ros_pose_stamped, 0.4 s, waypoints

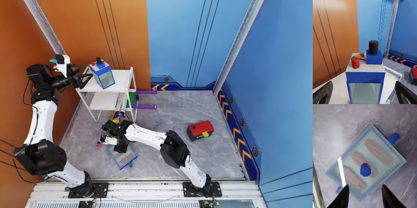R 204 145 95, 3 26 -97, 99 -10 0, 49. L 446 288 462, 68 -73 -1, -73 -68 0, 97. Camera -125 -63 879, 64 0 -76, -1 -100 -1
right_pose: {position: {x: 0.2041, y: 0.1449, z: 0.0948}, orientation: {x: -0.736, y: -0.664, z: -0.099, w: 0.086}}
right_gripper: {position: 0.0495}
left_pose: {position: {x: 0.4464, y: 0.2878, z: 0.4616}, orientation: {x: 0.650, y: -0.286, z: 0.646, w: 0.281}}
left_gripper: {position: 0.0971}

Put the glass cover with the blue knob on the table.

right_pose: {position: {x: 0.2052, y: 0.1561, z: 0.0470}, orientation: {x: -0.735, y: -0.666, z: -0.098, w: 0.087}}
right_gripper: {position: 0.0500}
left_pose: {position: {x: 0.4460, y: 0.2878, z: 0.4623}, orientation: {x: 0.651, y: -0.289, z: 0.642, w: 0.286}}
left_gripper: {position: 0.0974}
